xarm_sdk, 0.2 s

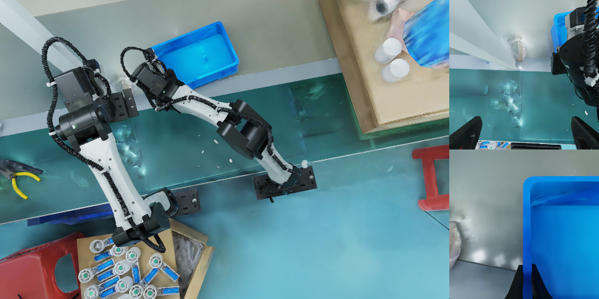R 422 144 77, 64 11 -76, 19 -98 2, 8. L 279 250 292, 45 1 -89, 3 -100 0, 94. Camera -18 12 1082, 16 -3 -99, -19 -98 0
right.set_servo_cartesian([422.2, 143.6, 77.3, 178.2, -40.4, 12.1])
right.set_gripper_position(70)
left.set_servo_cartesian([279.1, 250.2, 292.2, 180.0, -26.7, 1.9])
left.set_gripper_position(850)

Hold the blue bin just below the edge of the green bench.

right.set_servo_cartesian([422.6, 145.1, 108.9, 179.7, -43.7, 12.6])
right.set_gripper_position(0)
